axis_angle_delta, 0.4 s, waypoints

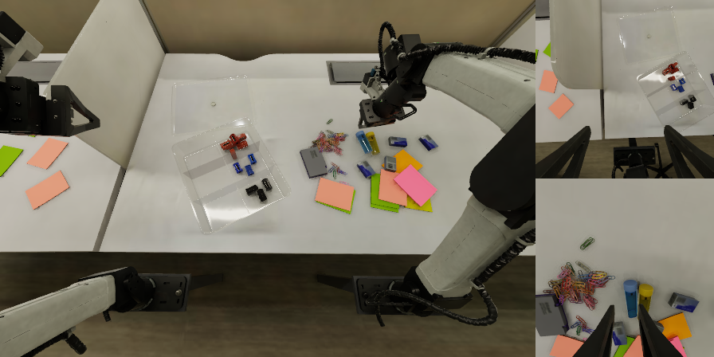R 454 -285 75, 22 2 -98, 18 -98 2, 31. L 275 348 296, 46 -2 -89, -3 -100 1, 94. Camera 57 5 554, 41 1 -91, 1 -100 -1

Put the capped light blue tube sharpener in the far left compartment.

right position: -0.5 -1.3 -2.4; rotation: -0.13 0.99 0.04 3.8; gripper: 3.2
left position: 0.0 0.0 0.0; rotation: 0.46 -0.02 -0.89 0.1
